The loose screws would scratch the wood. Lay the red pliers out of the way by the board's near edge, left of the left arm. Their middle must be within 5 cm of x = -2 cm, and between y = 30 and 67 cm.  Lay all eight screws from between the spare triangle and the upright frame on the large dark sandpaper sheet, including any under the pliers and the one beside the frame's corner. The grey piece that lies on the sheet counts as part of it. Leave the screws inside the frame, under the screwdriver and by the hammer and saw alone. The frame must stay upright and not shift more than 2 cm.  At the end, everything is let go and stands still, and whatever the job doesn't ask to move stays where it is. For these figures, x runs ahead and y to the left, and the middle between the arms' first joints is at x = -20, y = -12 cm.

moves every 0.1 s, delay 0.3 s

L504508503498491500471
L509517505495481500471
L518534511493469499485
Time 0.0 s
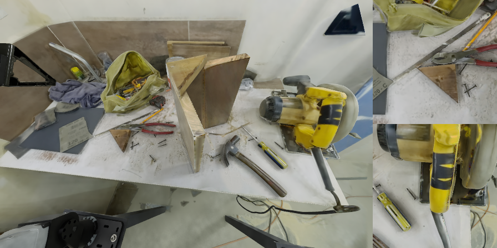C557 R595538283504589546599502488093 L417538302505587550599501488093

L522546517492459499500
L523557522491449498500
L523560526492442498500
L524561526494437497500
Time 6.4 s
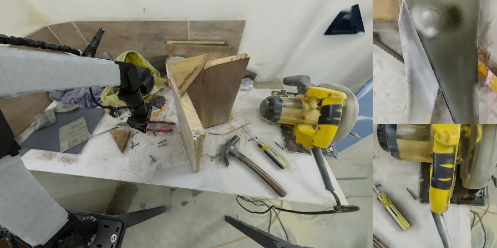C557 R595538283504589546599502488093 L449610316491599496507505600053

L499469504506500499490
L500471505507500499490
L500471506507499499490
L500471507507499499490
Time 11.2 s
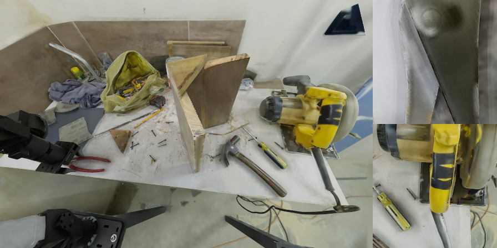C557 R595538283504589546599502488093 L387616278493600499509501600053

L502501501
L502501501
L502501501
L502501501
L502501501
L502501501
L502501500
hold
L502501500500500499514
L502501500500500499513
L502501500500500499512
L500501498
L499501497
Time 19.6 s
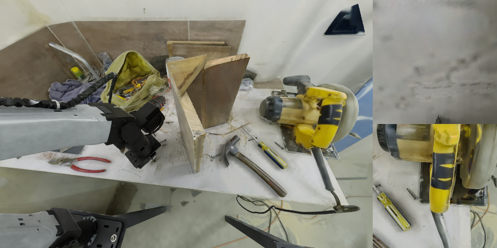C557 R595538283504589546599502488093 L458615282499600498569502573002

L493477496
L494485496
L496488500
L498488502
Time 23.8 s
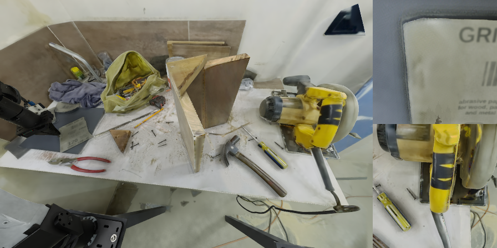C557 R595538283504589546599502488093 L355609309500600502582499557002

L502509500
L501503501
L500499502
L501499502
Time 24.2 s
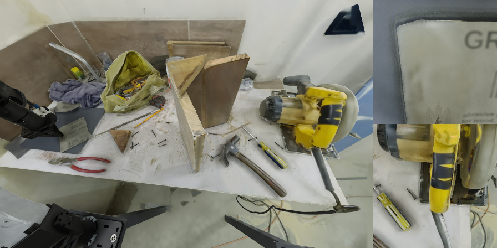C557 R595538283504589546599502488093 L355613308501600500583499556002

L501499501
hold
hold
hold
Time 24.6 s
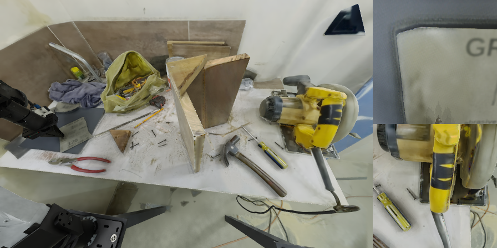C557 R595538283504589546599502488093 L355613309500600500583500556002

L500499500500500500516
L500499500500500500516
L500499500500500500512
hold
hold
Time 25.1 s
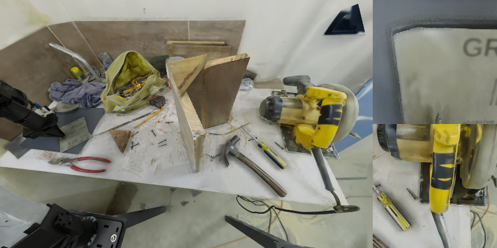C557 R595538283504589546599502488093 L355613309500600500583500556011

hold
L500490500
L500480500
L515464500
L529450501502500501500
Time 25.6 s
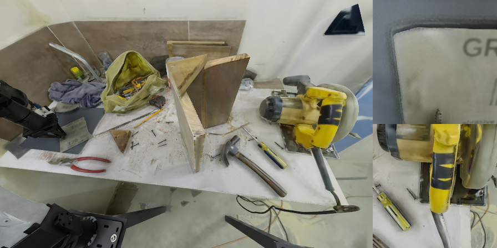C557 R595538283504589546599502488093 L355613309500600500583500556017

L555456501504499502500
L574467500505498503500
L585484497505497503500
L583494501506495503500
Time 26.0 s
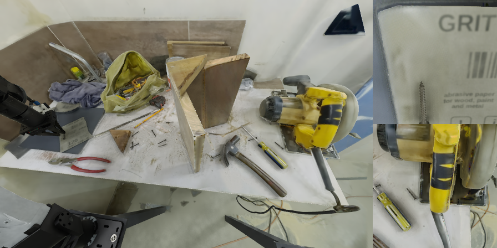C557 R595538283504589546599502488093 L360607309501600499584500554017

L578496504508493504500
L575494507510491505500
L575493508510491505500
L576493508510490505500
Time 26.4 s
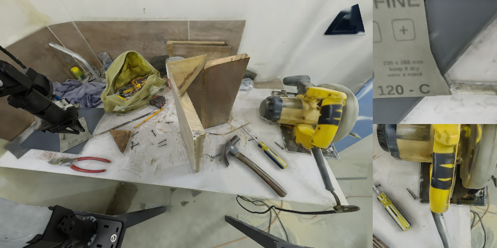C557 R595538283504589546599502488093 L390602306500600499587500550017

L576494507509489504500
L576495505508489503500
L575495504507489501500
L574496504506489501500
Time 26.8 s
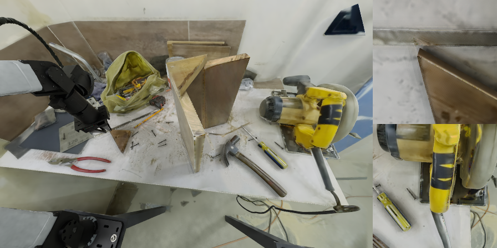C557 R595538283504589546599502488093 L418602307496600503588502548017

L561496507505489500500
L548498507503489500500
L528499504501489501500
L516498503501491501500
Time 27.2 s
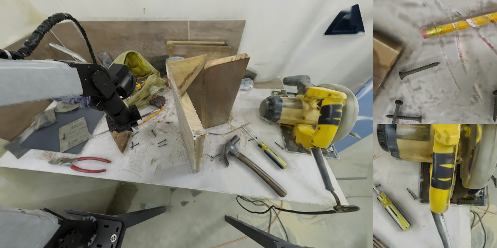C557 R595538283504589546599502488093 L445602307495600508587501549017

L506498503501493502500
L501498501501495502500
L499498502501496501500
L498498503501497501500
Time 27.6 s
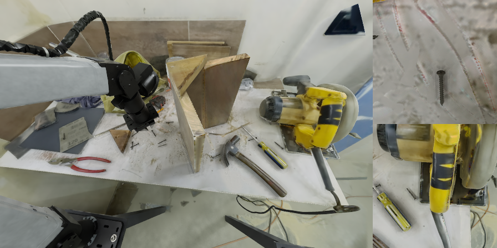C557 R595538283504589546599502488093 L456602309495599509585500553017

L498498503
L498498503
L498498502
L498498502
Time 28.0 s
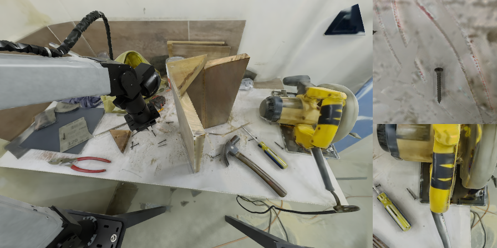C557 R595538283504589546599502488093 L457602308494599509583500555017

hold
hold
hold
hold
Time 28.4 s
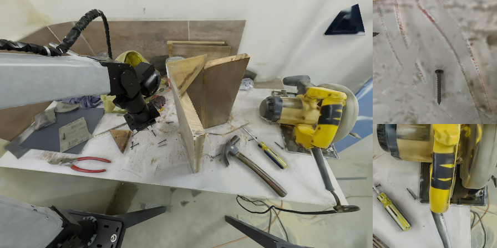C557 R595538283504589546599502488093 L456602309493599510583500556017

hold
L500511501
L499521503
L499529504
L499533503500501500500
L499528503
L499523504
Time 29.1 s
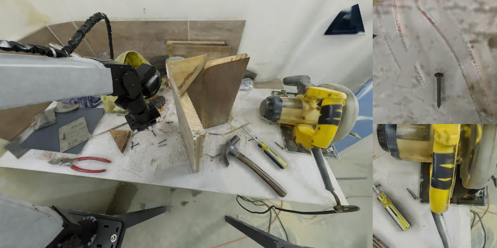C557 R595538283504589546599502488093 L456604309493599509583501556017

L499517504
L498514503
L497512502
L497510500
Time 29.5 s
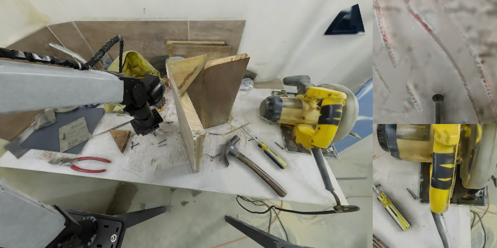C557 R595538283504589546599502488093 L457612310492599509583501556017

L497508500
L497507499
L496506498
L496506498
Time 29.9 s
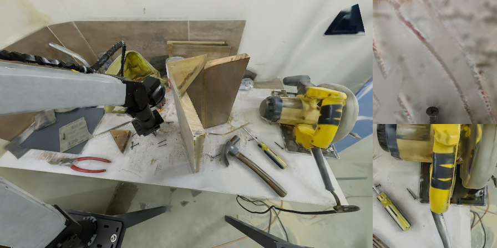C557 R595538283504589546599502488093 L457614311493599510583500557017

L496506498
L497504498
L499502500
hold
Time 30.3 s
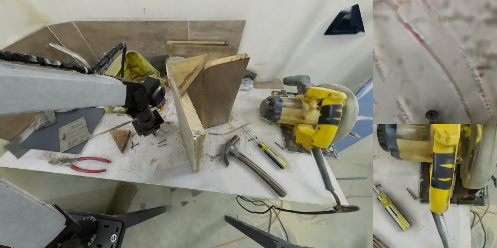C557 R595538283504589546599502488093 L457615310493599510583500556017

L500500500500501500483
L500499499499500500483
L500499499499500500495
hold
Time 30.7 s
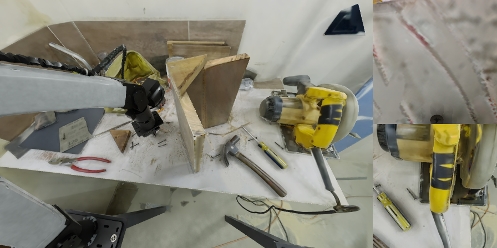C557 R595538283504589546599502488093 L456615310493599510583500556011

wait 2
L500492499
L500484498
L500471497
L502459498
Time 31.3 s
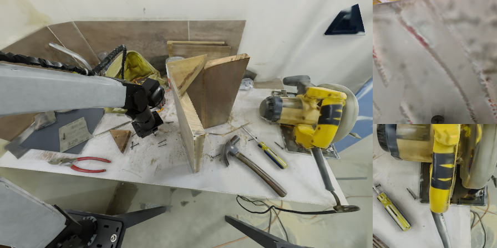C557 R595538283504589546599502488093 L456615310493599510583500555002

L503457497503500498498
L503459495503500498498
L503471495503500498498
L503481497
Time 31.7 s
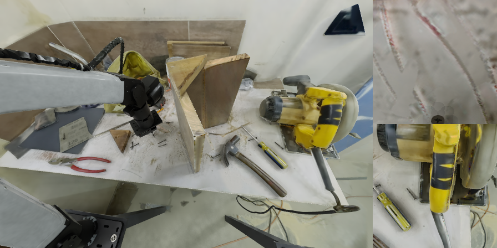C557 R595538283504589546599502488093 L455611309492599507583503555002

L504486499
L504486501503500498498
L505486502503500498498
L505487503503500498498
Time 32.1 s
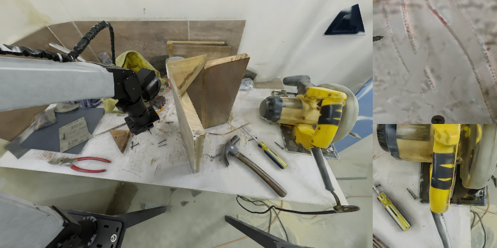C557 R595538283504589546599502488093 L455606308492599507583503555002

L505491503503500498498
L504496501
L502500499
hold
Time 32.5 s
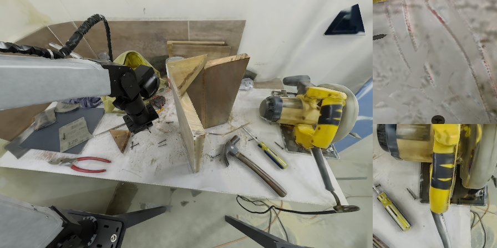C557 R595538283504589546599502488093 L455603308492599509583501556002

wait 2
L490501498
L479500497
L457499494
L438499494
L425499494
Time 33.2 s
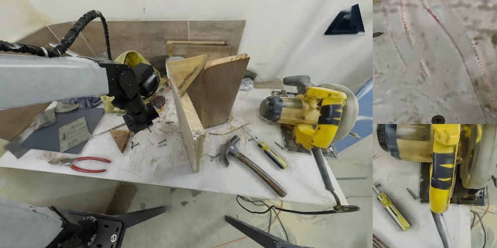C557 R595538283504589546599502488093 L455602308493599510583500556002

L423500495500503501498
L423501497500505501498
L424502499500507500498
L423502501500508500498
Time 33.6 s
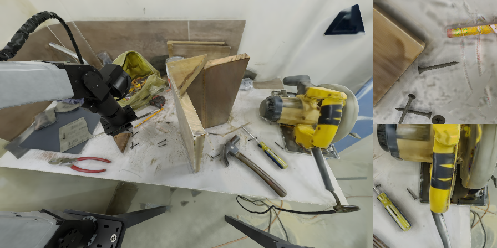C557 R595538283504589546599502488093 L436600305493599509580500560002

L424503503500509500498
L425503507500509500498
L425503513500510500498
L424505519500509500498
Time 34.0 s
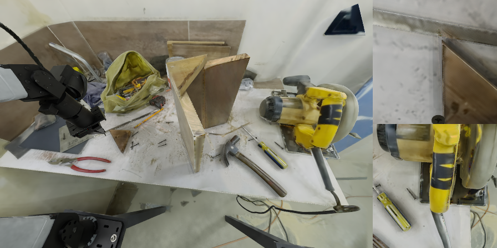C557 R595538283504589546599502488093 L409600304493599509578500562002

L424507519499509500498
L426511519499508499498
L427514518498508499498
L447527511498507498498
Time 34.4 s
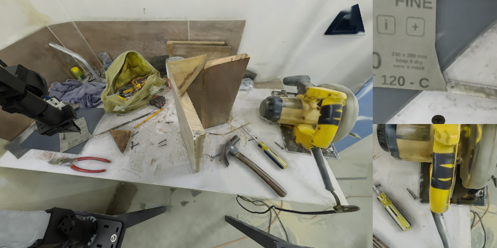C557 R595538283504589546599502488093 L384599307492599510579500561002

L466538506497507498498
L487539501497506497498
L494535503499505498498
L496527504501503499498
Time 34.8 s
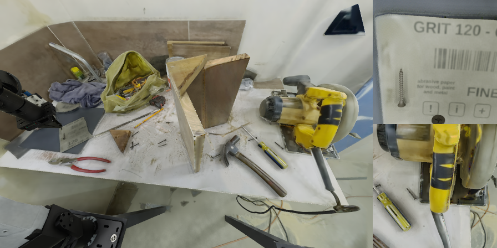C557 R595538283504589546599502488093 L361601312491599511580501560002

L497525502
L498522501
L498520500
L499518499
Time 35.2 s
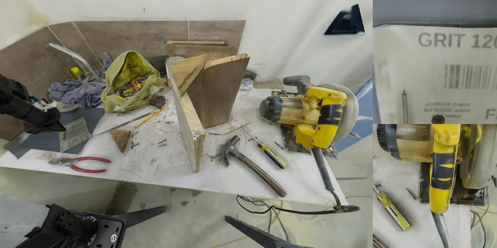C557 R595538283504589546599502488093 L360608313492599510582501557002

L499517498498501498498
L500517498498501498498
L500517497498501498498
L500514498498501498498
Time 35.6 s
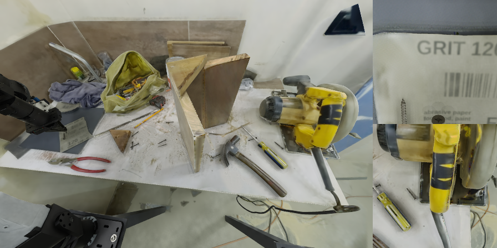C557 R595538283504589546599502488093 L359609314492599511582501557002

L500509498
L499502500
hold
hold
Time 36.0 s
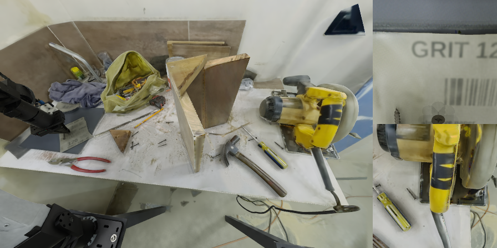C557 R595538283504589546599502488093 L360613313494599509583500556002

hold
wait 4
L500499500500500500516
L500499500500500500516
L500499500500500500512
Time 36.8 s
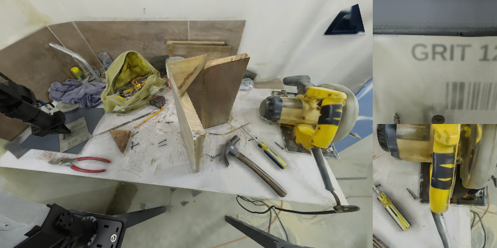C557 R595538283504589546599502488093 L359613313494599509583500556002

hold
hold
hold
L500490500
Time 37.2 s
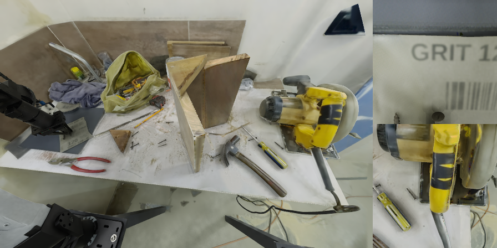C557 R595538283504589546599502488093 L359613313494599509583500556017

L500480500
L514464497500506500500
L528449495501512500500
L554453488501521500500
L576465485500529500500
L592485483498536499500
L593496485496539498500
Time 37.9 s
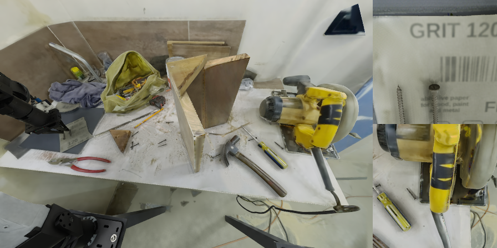C557 R595538283504589546599502488093 L362606312494599509585500552017

L589498491497541499500
L586495496499543500500
L586495501499545500500
L586496504499546500500
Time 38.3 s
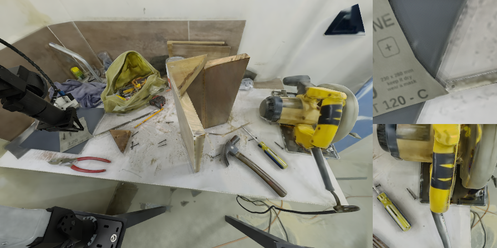C557 R595538283504589546599502488093 L390600308499600508598500518017

L585498507498546500500
L584499511498546501500
L583501520498545501500
L581504524497545502500
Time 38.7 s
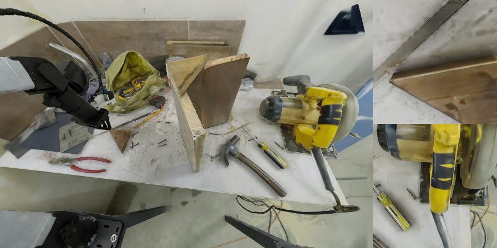C557 R595538283504589546599502488093 L419600309502600506595500470017

L578505526497543502500
L576506526497542503500
L562505519497540503500
L548504513497538504500
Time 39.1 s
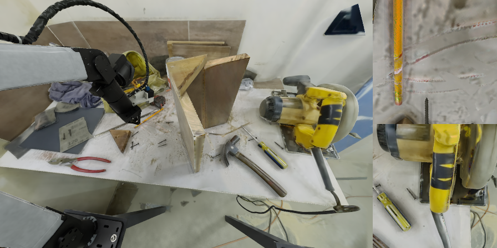C557 R595538283504589546599502488093 L447600317503600504570500429017

L528503504497534505500
L517502500497531505500
L507502496497521504500
L504502495497514503500
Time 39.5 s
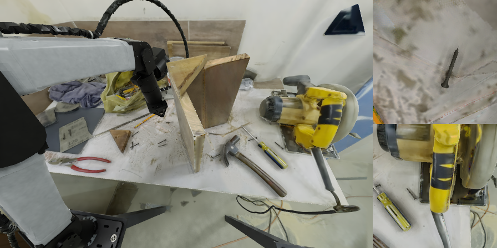C557 R595538283504589546599502488093 L468602326504600503537501407017

L503502495498508503500
L503502496498505502500
L503503496498503502500
L504503496498502502500
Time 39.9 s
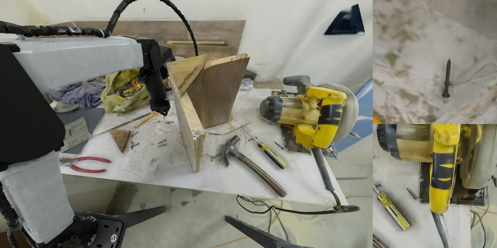C557 R595538283504589546599502488093 L470602327502600501518501402017

L503503497
L502501498
hold
hold
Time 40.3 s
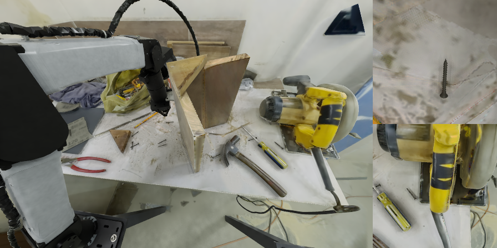C557 R595538283504589546599502488093 L471602326501600500516499401017

hold
hold
hold
L501510500501501500500
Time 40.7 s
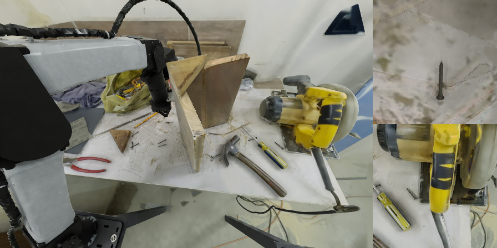C557 R595538283504589546599502488093 L471602326500600499515499401017

L502520499
L503529498500502500500
L503533498
L504529500
L504524501
L504518501
L503514501
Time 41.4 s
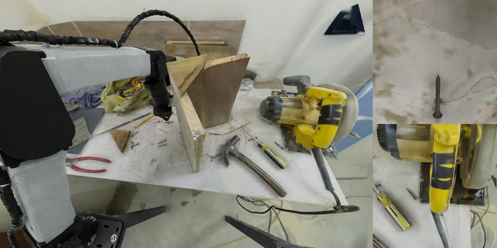C557 R595538283504589546599502488093 L471609325499600498514498401017

L502513499
L501512498
L501510498
L501508498
